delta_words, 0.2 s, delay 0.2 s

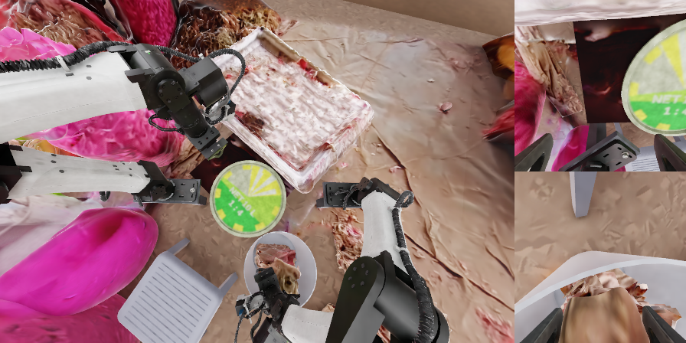R 5 688 -216, -34 93 12, -28 -22 94, 73. L -152 446 214, 2 100 1, 69 -1 -72, 94. Camera 896, -2 96 27, 100 2 0

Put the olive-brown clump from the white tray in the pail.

R right 6 down 15 away 7 tipaway 1 tipright 1 close 7 L right 0 tipaway 0
